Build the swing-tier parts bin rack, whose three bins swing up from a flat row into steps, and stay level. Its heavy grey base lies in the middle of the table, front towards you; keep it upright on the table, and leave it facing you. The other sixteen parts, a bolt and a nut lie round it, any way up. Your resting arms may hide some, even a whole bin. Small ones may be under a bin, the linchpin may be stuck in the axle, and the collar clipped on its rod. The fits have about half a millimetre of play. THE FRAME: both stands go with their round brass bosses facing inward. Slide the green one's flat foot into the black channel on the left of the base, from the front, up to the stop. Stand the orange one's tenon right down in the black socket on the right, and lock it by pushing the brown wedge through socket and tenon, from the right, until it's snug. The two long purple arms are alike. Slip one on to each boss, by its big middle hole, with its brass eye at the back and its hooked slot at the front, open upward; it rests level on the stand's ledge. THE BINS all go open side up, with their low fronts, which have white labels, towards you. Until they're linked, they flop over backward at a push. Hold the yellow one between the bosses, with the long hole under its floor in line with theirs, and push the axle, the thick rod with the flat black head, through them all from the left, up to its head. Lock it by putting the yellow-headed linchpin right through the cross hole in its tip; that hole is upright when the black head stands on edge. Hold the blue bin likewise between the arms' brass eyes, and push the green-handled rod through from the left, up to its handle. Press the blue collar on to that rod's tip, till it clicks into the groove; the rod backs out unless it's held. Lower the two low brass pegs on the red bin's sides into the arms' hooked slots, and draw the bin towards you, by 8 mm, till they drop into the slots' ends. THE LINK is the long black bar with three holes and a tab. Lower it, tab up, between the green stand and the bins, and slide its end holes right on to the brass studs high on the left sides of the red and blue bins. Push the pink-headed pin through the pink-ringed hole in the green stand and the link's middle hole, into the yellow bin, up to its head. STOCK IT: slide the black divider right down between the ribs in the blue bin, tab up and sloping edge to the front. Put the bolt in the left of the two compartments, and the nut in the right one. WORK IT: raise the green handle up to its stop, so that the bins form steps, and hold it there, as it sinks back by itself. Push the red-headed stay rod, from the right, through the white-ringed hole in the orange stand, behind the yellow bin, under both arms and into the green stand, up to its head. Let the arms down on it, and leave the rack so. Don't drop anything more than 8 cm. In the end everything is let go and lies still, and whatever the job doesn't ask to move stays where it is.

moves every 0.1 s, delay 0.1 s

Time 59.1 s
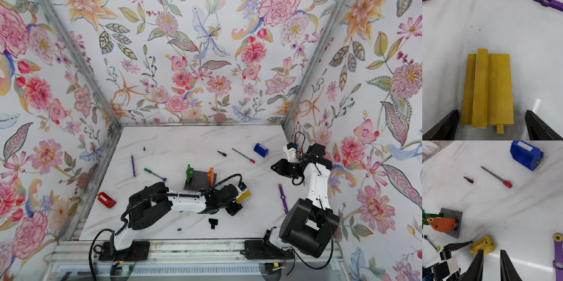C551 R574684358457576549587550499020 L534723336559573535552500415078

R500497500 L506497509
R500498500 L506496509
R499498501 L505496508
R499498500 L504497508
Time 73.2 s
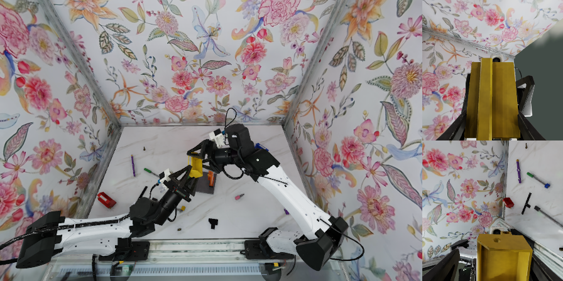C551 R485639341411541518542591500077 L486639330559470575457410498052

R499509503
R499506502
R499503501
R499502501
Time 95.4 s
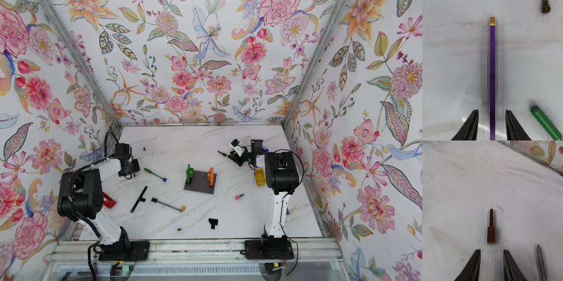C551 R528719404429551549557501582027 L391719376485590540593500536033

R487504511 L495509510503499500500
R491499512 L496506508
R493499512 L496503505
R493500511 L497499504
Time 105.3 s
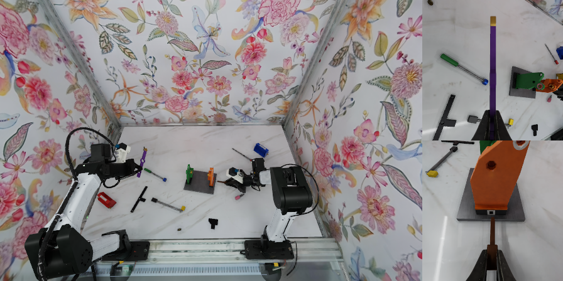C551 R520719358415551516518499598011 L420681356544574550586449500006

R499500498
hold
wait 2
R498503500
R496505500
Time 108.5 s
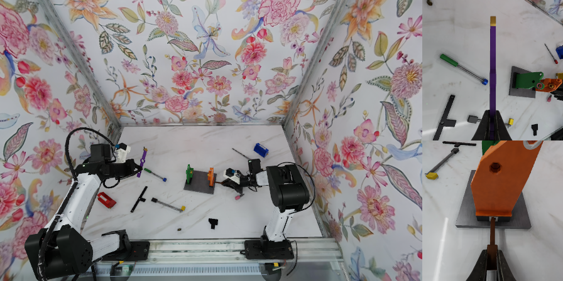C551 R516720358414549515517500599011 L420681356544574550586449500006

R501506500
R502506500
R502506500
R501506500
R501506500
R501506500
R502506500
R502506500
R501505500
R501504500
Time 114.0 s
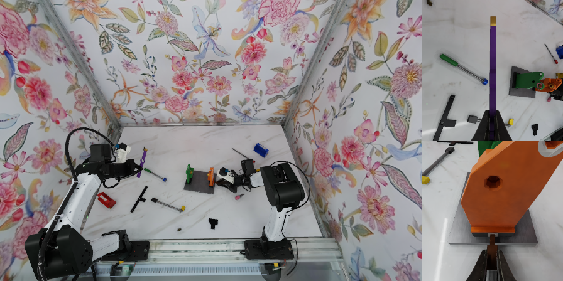C551 R509722359416552515518501598012 L420681356544574550586449500006

R492497501
R492497501
R491497501
R493497501
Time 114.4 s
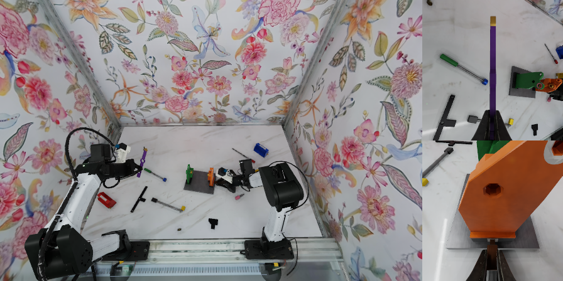C551 R508722360416552516519501598012 L420681356544574550586449500006

R495497501
R495497501
R495497501501498502490
R495497501501498502490
R495497501501498502490
R495497501501498502490
R495497501501498502490
R500500500500500500490
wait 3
R501499500
R502499499
R502499499500500500514
R501499499500500500514
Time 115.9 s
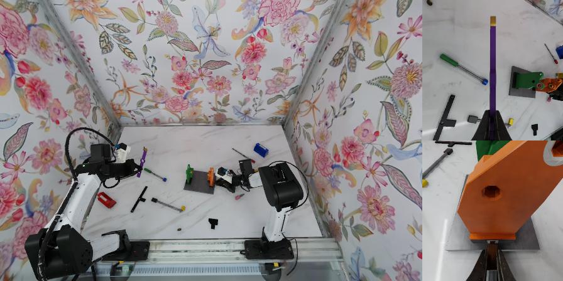C551 R507722360416552516519501598012 L420681356544574550586449500006

R502499499500500500512
R502499499
R502499499
R502499499
R501499499
R502499499
R504498499 L514505505497502504495
R507497500 L527510509495504508495
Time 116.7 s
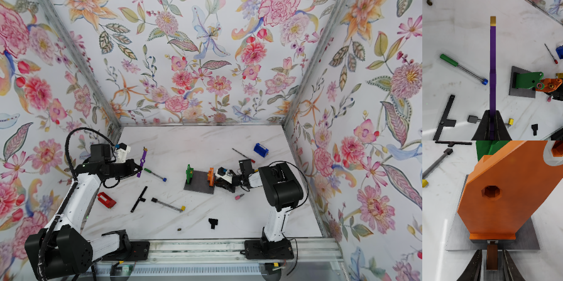C551 R507722360416552516519501598024 L420681355544574550586449500006

R509496500 L537514513492505512495
R507495499 L524510515495501510495
R510490500 L520504517498498512495
R512486500 L523501516499497513495
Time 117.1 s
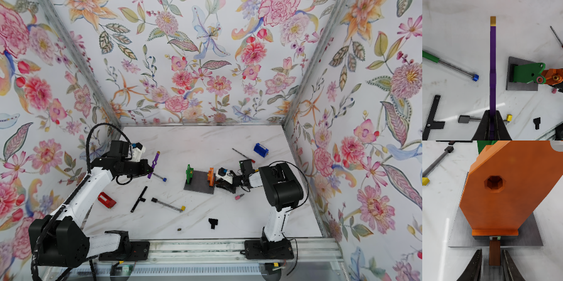C551 R508723359416553514519503598024 L431686356543581540589456495006

R515482500 L534500517499499515495
R511481501503499501500 L525500514500498512495
R511477501502500502500 L522501511501496512495
R513474501501501501500 L524500509502496513495
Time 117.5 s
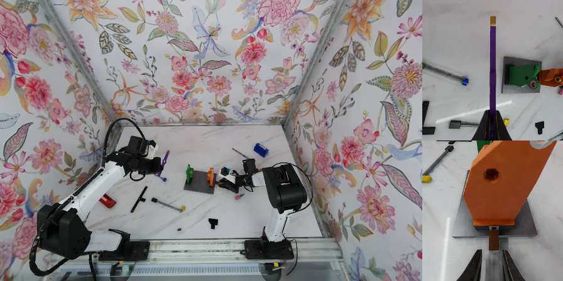C551 R512722358417554515520504598024 L442686358537585537593464491006

R516470502501502501500 L533499510503497515495
R512475502 L525499508503498511495
R512478503498504501500 L522499506504496511495
R513480503494507501500 L524498504505495512495
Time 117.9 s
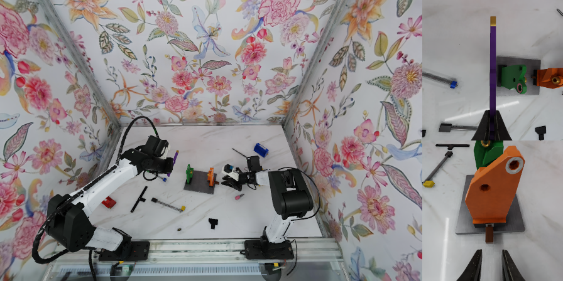C551 R516716359418554517523504597024 L453686359528589537596475488006

R517477507492511500500 L534496504507497513495
R514479507494509500500 L527498503506498510495
R514481507493511499500 L523501502507496509495
R516484507492512499500 L524502500508495509495
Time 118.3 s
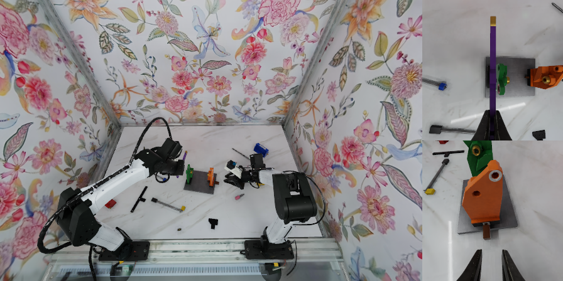C551 R519712360419555519530510595024 L464686357522589540597483484006

R519483508490515498500 L533502499510497510495
R521480510491516498500 L538510496510499508495
R521480509491516498500 L532519498511497507495
R521480508490516498500 L527525500512496506495
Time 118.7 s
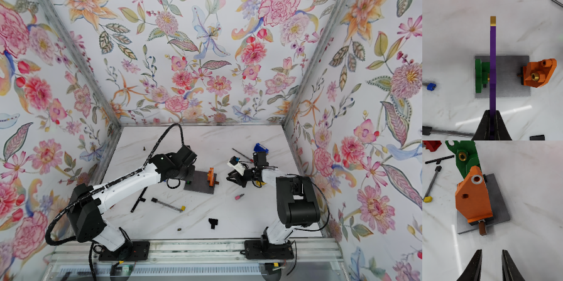C551 R523708362422558524541519589024 L475689353517588544598491480006

R516485506492512499500 L516521503510495505495
R516484505492513499500 L507528504508496504495
R518484504492514499500 L500533505509496503495
R521481504492516498500 L497539504509496503495
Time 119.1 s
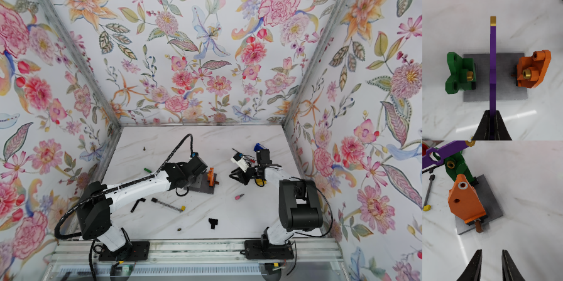C551 R527706363425561527551527581024 L481696351514586548598496479006

R524476506491519498500 L499527505507497502495
R526474505489521499500 L505511508507497501495
R529473503488523499500 L507500510507497500495
R530474500487525500500 L504499508506497501495
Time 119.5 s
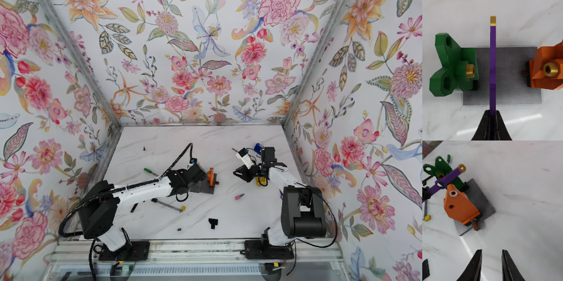C551 R532701364430564532562533571024 L479705350512586550598498480006

R530475497487525500500 L502501506505497502495
R529475495486525501500 L501502505504498502495
R529475494487526501500 L501502505504498502495
R529475493487526501500 L501502504504498502495
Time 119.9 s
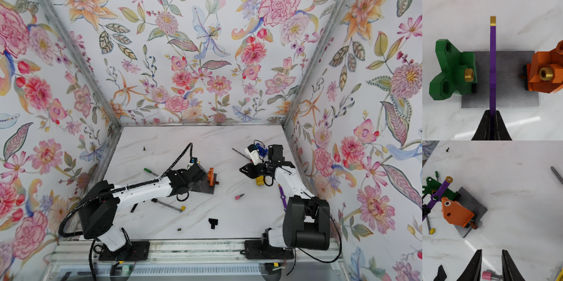C551 R540694364439568540578542547024 L480704351513585552598497481006

R527477491488525501500 L500503504503498503495
R525479491490522501500 L500503503503498503495
R521482491492519500500 L499503503503498503495
R516486493494514500500 L499503503503498503495
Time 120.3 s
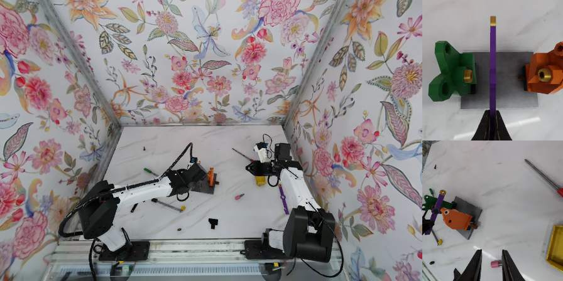C551 R547689361447572545584548524024 L480704352513584552598496481006

R514486495496512499500 L499504503503498503495
R514487496497511499500 L499503503503498503495
R514485496499511499500 L499503503503498503495
R514484496499510499500 L499503503503498503495
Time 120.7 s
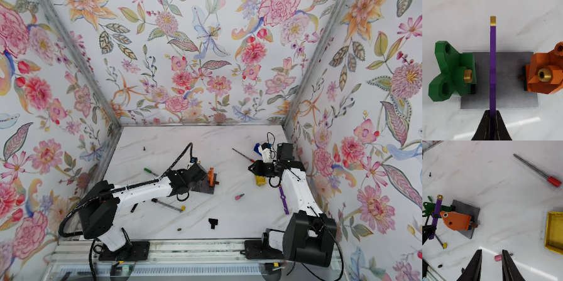C551 R549688359450574545586550511024 L480704352513584552598496481006

R514484496500510499500 L499503503503498503495
R514484496500510499500 L499503503503498503495
R512486496500508498500 L500503503503498503495
R510488498501506498500 L500503502502498502495
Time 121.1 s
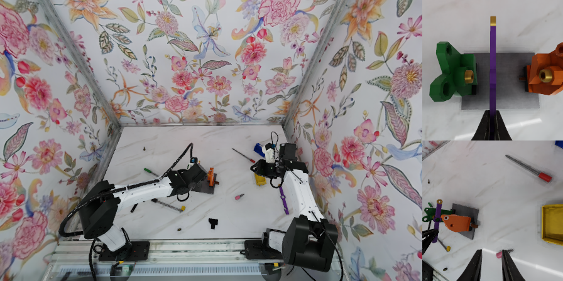C551 R552686358453575546586552503024 L480704352512584553598498481006

R508489500502504498500 L500501502
R507490500503503498500 L500499502
R507490500503502497500 L500499502
R507490500503502497500
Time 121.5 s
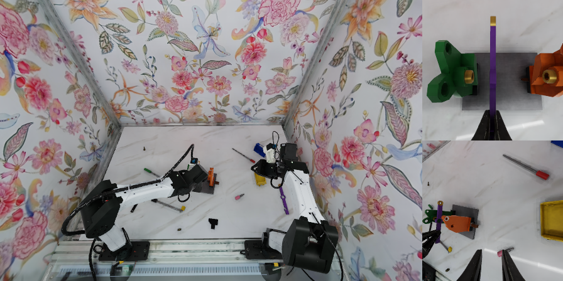C551 R552685358454576546585552500024 L480705352510584554598499482006

R507490500503502497500
R507490501503502497500
R507490501504502497500
R507489501504502497500
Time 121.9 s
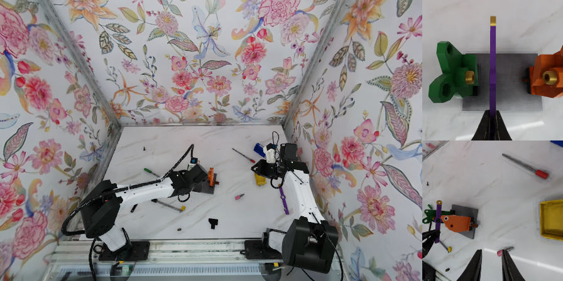C551 R552686357454576546586552499024 L480705352510583555598500483006

R507489501504502497500
R507489501504502497500
R507489501504502498500
R507489501504502498500
R506491501503501498500
R504493501502501498500
R504493501
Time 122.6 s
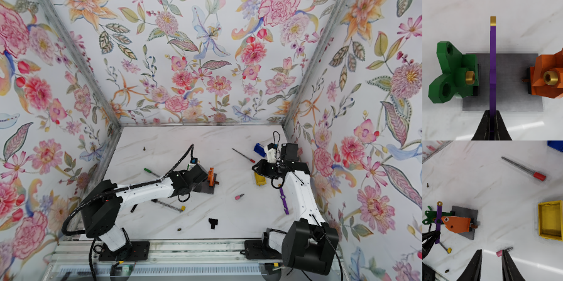C551 R553684358455576547586551499024 L480705352510583555598500483006

R504494501
R504494501
R504494501
R504494501
R504494501
R504495501
R504495501
R503495500
R503496500
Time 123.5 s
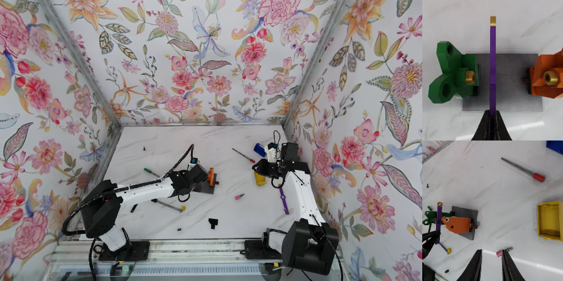C551 R553684358456576548586551499024 L480705352510583555598500483006

R503496500
R503496500
R503496500 L496500501
R503496500 L493500502
R502496500 L490500503
R502497501 L491500501
R501498501 L487501501
L485501501499500500495
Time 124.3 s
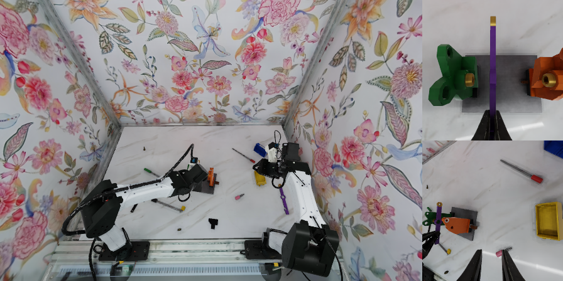C551 R554683358457576549586550499024 L480705353510583555598499483006

L484500501
L486497500
L490495499
L493496498500502498495
